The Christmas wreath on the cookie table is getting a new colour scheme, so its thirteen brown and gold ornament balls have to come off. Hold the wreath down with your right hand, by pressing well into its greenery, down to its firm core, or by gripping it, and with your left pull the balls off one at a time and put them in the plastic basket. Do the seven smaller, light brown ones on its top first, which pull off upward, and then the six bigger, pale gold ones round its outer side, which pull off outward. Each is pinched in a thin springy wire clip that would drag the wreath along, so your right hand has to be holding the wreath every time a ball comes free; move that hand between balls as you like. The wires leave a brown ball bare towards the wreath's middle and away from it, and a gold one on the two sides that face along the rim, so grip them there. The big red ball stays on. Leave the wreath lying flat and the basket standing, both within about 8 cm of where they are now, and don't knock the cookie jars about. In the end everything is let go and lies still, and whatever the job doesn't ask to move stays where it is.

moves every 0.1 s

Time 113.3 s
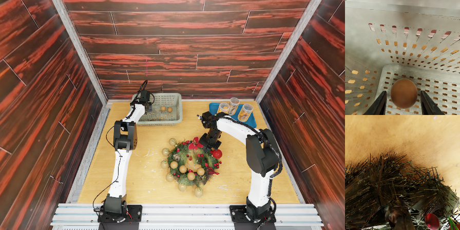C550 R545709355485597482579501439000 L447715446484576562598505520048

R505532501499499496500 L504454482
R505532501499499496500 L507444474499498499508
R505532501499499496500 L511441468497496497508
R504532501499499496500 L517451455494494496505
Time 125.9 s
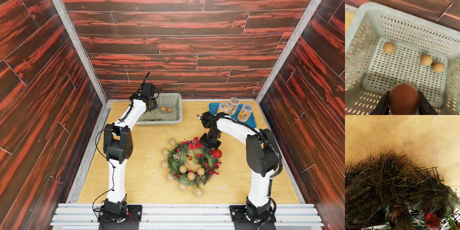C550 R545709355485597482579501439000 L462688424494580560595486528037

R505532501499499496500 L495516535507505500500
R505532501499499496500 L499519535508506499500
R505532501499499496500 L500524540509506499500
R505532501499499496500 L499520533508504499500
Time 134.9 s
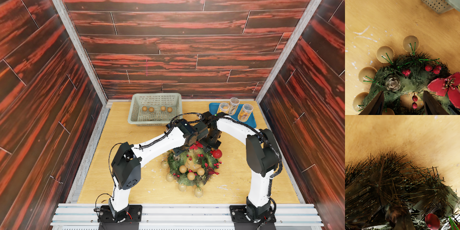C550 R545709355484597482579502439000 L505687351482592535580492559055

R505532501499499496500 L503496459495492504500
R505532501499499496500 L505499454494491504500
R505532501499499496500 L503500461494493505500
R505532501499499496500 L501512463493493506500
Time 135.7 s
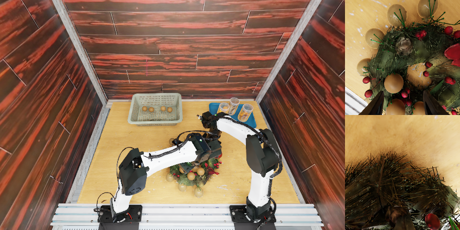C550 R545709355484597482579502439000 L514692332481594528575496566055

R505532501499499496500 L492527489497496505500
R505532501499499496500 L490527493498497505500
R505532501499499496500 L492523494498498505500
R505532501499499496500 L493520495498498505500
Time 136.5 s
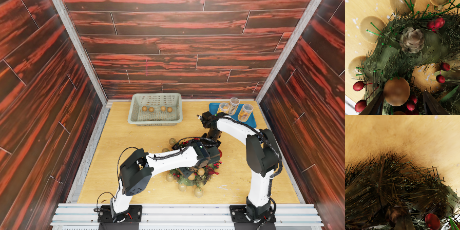C550 R545709355484597482579502439000 L513701330480595526573497568056

R505532501499499496500 L493517496499499505500
R505532501499499496500 L494515496499499505500
R505532501499499496500 L494510497499499505500
R505532501499499496500 L493508497499499505500
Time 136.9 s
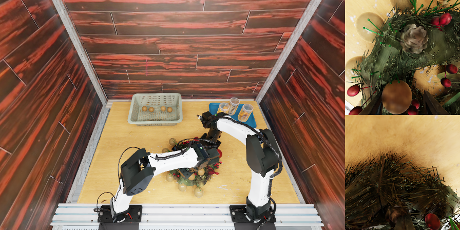C550 R545709355484597482579502439000 L513704330480595525573498568056

R505532501499499496500 L493507497499499504500
R505532501499499496500 L493506497499499504500
R505532501499499496500 L494506496499499504500
R505532501499499496500 L494505497499499504500
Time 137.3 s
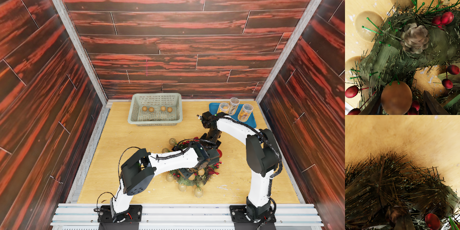C550 R545709355484597482579502439000 L513705330479595525573498569056

R505532501499499496500 L493503497499499504500
R505532501499499496500 L493501498500500504500
R505532501499499496500 L494499498500500503500
R505532501499499496500 L494499499
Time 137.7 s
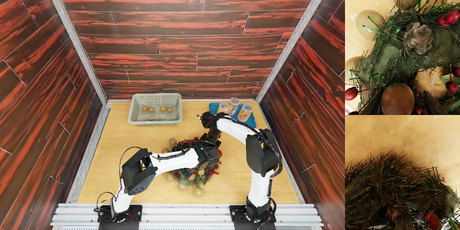C550 R545709355484597482579502439000 L512706329478594524572499569056

R505532501499499496500 L495499499
R505532501499499496500 L496499499
R505532501499499496500 L497499500
R505532501499499496500
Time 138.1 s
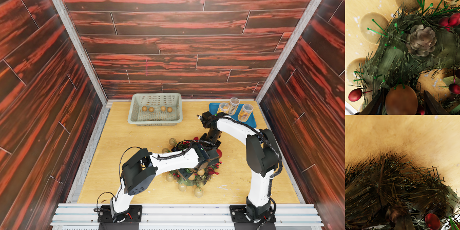C550 R545709355484597482579502439000 L511706329476594524572501569056

R505532501499499496500
R505532501499499496500
R505532501499499496500
R505532501499499496500
R505532501499499496500 L501499500500500500495
R505532501499499496500 L501499500500500500495
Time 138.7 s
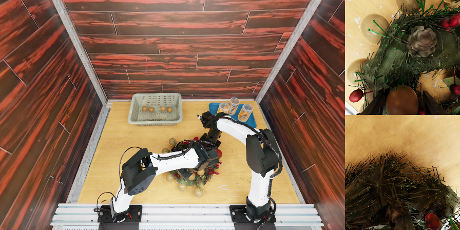C550 R545709355484597482579502439000 L511706329475594524572501569053

R505532501499499496500 L501499500500500500490
R505532501499499496500 L501499500500500499490
R505532501499499496500 L501499500500500499490
R505532501499499496500 L502499500500500499490
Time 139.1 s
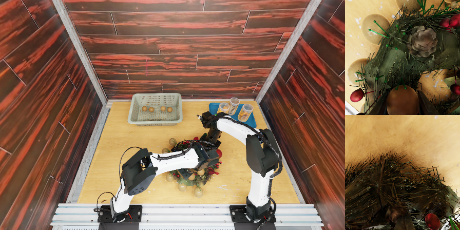C550 R545709355484597482579502439000 L511706329475594524572501569039

R505532501499499496500 L501499500500500499490
R505532501499499496500 L502499501500500499490
R505532501499499496500 L502499501500500499495
R505532501499499496500 L502499501500500499495
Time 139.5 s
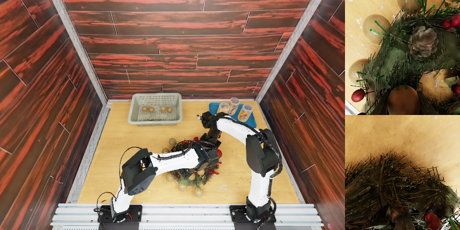C550 R545709355484597482579502439000 L511706329475594524572501569037

R505532501499499496500 L502490501500500499495
R505532501499499496500 L502481501500500499505
R505532501499499496500 L502466502
R505532501499499496500 L501454503501501499500
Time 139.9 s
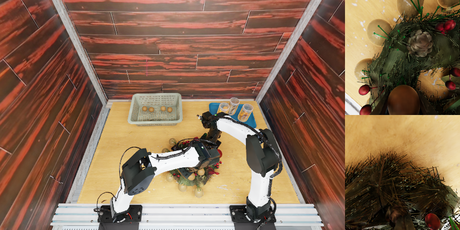C550 R545709355484597482579502439000 L512701329475594524572501569037

R505532501499499496500 L495447516503503499500
R505532501499499496500 L483445527504505502500
R505532501499499496500 L474457537505506503500
R505532501499499496500 L471468542505507503500
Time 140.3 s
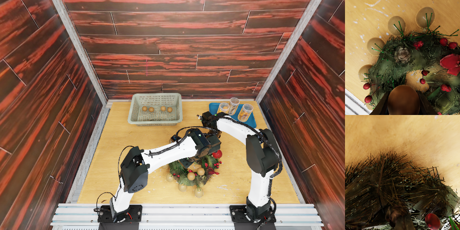C550 R545709355484597482579502439000 L510688338478593528573497568037

R505532501499499496500 L472478541505508503500
R505532501499499496500 L481484531505508502500
R505532501499499496500 L485487533506509501500
R505532501499499496500 L486489537507509499500
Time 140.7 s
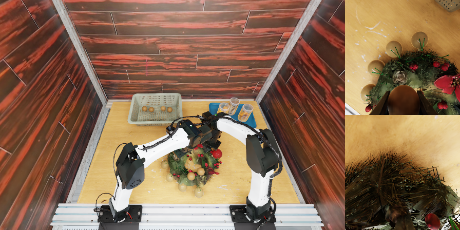C550 R545709355484597482579502439000 L504686348476592532577498564037

R505532501499499496500 L483490543508509499500
R505532501499499496500 L486490537508507499500
R505532501499499496500 L488490537508508499500
R505532501499499496500 L489489540509509499500
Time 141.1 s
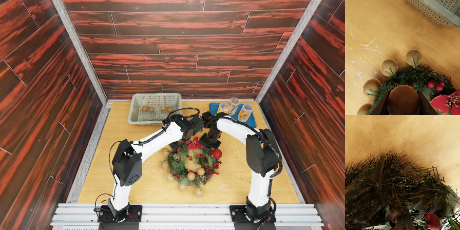C550 R545709355484597482579502439000 L499686359477590536580497560037

R505532501499499496500 L486489545510510498500
R505532501499499496500 L487489539509508498500
R505532501499499496500 L488488539510509498500
R505532501499499496500 L490487541510510498500
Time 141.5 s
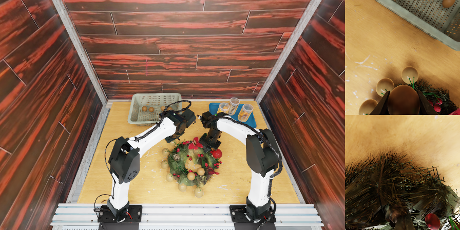C550 R545709355484597482579502439000 L493687370478589541584495554037

R505532501499499496500 L488487546511510499500
R505532501499499496500 L490486539510508498500
R505532501499499496500 L490487540510508499500
R505532501499499496500 L491489542510509499500
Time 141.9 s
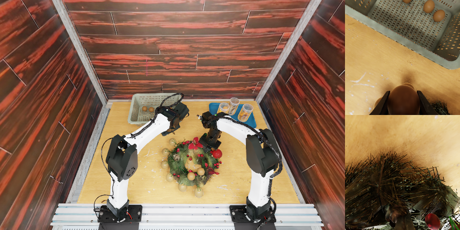C550 R545709355484597482579502439000 L489686381481586547587493549037

R505532501499499496500 L488491547511509499500
R505532501499499496500 L491493541509508499500
R505532501499499496500 L493496542509509499500
R505532501499499496500 L495499543508510499500
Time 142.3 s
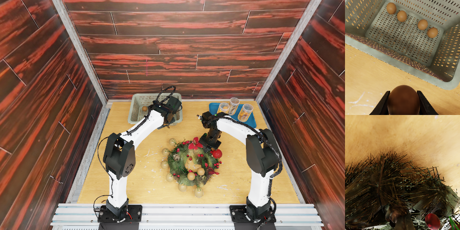C550 R545709355484597482579502439000 L483684392483583554590490543037

R505532501499499496500 L493500550508510498500
R505532501499499496500 L495499543508508498500
R505532501499499496500 L496495546509509497500
R505532501499499496500 L498491547510510497500
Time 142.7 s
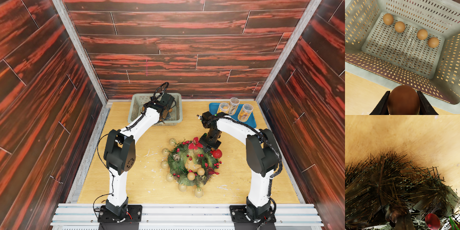C550 R545709355484597482579502439000 L478686402485581557592490538037

R505532501499499496500 L496490554511510497500
R505532501499499496500 L496491546510508497500
R505532501499499496500 L496495546510508498500
R505532501499499496500 L497498547510509498500
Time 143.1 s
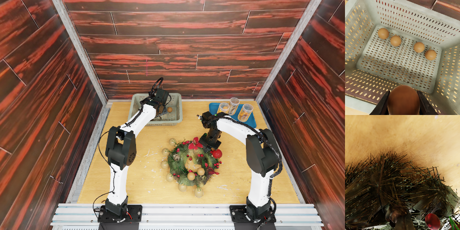C550 R545709355484597482579502439000 L474687414488579561594489533037

R505532501499499496500 L496499554511509497500
R505532501499499496500 L496498546510508497500
R505532501499499496500 L498503544510508497500
R505532501499499496500 L501507544510508498500
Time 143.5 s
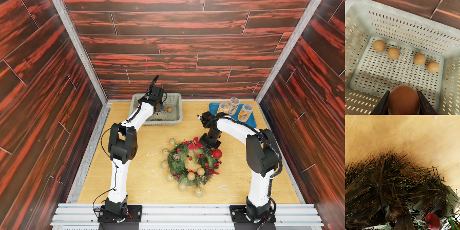C550 R545709355484597482579502439000 L471691424491577564595488528037

R505532501499499496500 L503512549511509497500
R505532501499499496500 L502509542510507497500
R505532501499499496500 L502513538509506497500
R505532501499499496500 L504514537510505497500
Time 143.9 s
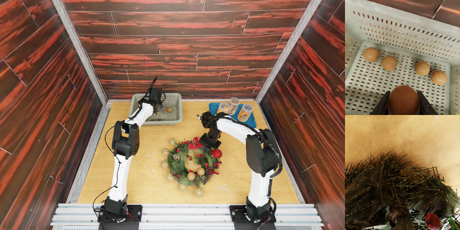C550 R545709355484597482579502439000 L470700433494576565596487524037

R505532501499499496500 L506515539510505497500
R505532501499499496500 L505513533509504497500
R505532501499499496500 L504510530508503497500
R506532501499499496500 L503504528509503497500
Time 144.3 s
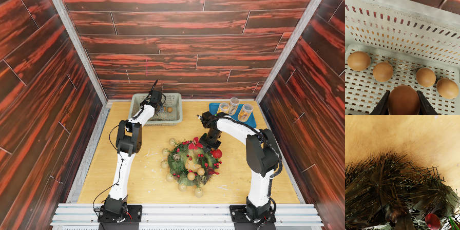C550 R545709355484597482579502439000 L470708439495575566597487522037

R505532501499499496500 L504500528509503497500
R505532501499499496500 L503501525509502497500
R505532501499499496500 L502500522508502497500
R505532501499499496500 L502499520507502498500
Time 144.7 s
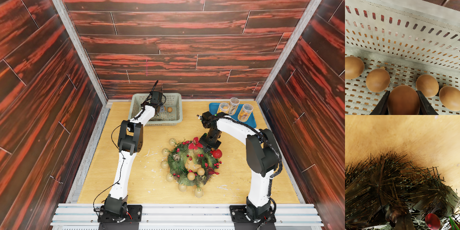C550 R545709355484597482579502439000 L470712442496574567597486521037

R505532501499499496500 L502498520507502498500
R505532501499499496500 L502497520507502497500
R505532501499499496500 L502499518507502498500
R505532501499499496500 L501501518506502498500
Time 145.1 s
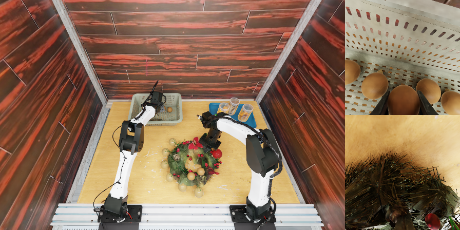C550 R545709355484597482579502439000 L471714444496574567597486521037

R505532501499499496500 L501499517506502498500
R506532501499499496500 L501495516507502497500
R505532501499499496500 L501493514506502497500
R505532501499499496500 L501492513506502497500
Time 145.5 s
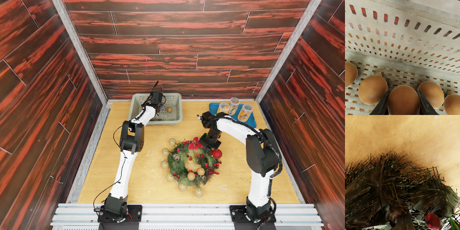C550 R544709355484597482579502439000 L471715445496574568597486521037

R506532501499499496500 L502492513506502498500
R506532501499499496500 L502493513506502498500
R505532501499499496500 L502493512506501498500
R505532501499499496500 L501495508505501498500
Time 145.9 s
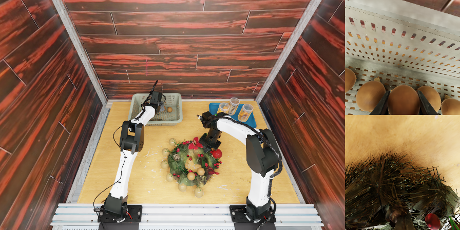C550 R544709355484597482579502439000 L471714447498571570597484519037

R505532501499499496500 L501497505503501499500
R505532501499499496500 L501499502
R506532501499499496500
R505532501499499496500 L500503498
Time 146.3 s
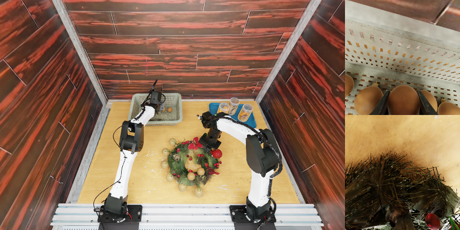C550 R544709355484597482579502439000 L471712449499569572597482518037

R505532501499499496500 L500503498
R505532501499499496500 L500503498
R505532501499499496500 L500503498
R505532501499499496500 L500503498
R506532501499499496500 L500503498
R506532501499499496500 L500503498
R505532501499499496500 L500503498
R505532501499499496500 L500503498
R505532501499499496500 L499503498
R505532501499499496500 L500503498
R506532501499499496500 L500503498
R506532501499499496500
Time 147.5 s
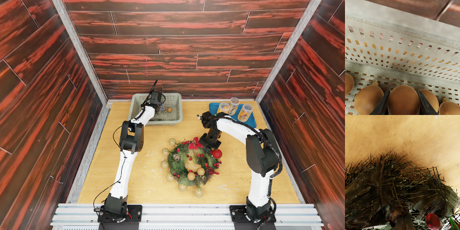C550 R544709355484597482579502439000 L471713448499570572597483518037

R505532501499499496500
R505532501499499496500
R506532501499499496500
R505532501499499496500
R505532501499499496500 L500499500500499500514
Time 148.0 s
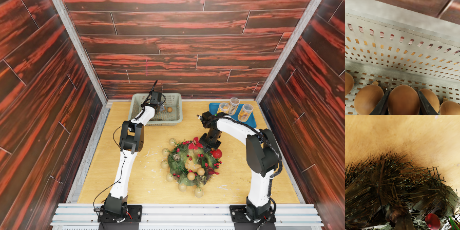C550 R544709355484597482579502439000 L471713448499570571597483518039

R506532501499499496500 L500499500500499500510
R506532501499499496500 L500499500500499500506
R505532501499499496500 L499498501
R505532501499499496500 L499498501
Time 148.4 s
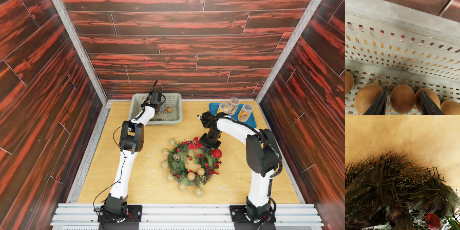C550 R544709355484597482579502439000 L471714448499570571597483518048

R506532501499499496500 L499498501
R506532501499499496500 L500497502
R505532501499499496500 L500488497
R505532501499499496500 L500479492
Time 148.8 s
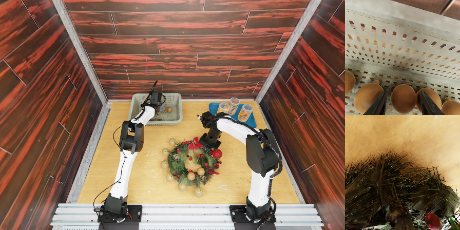C550 R544709355484597482579502439000 L470714447498571571597484519048

R506532501499499496500 L500465484
R506532501499499496500 L500450477502501500500
R505532501499499496500 L504426469503507500508
R505532501499499496500 L506426480506507500508
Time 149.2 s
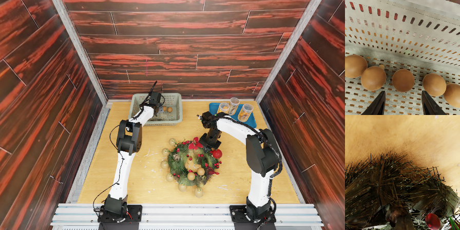C550 R544709355484597482579502439000 L469709440497574567597486519053

R505532501499499496500 L509423475506513501505
R506532501499499496500 L513442468503516502500
R505532501499499496500 L516459457499519503500
R506532501499499496500 L519463455499520503500
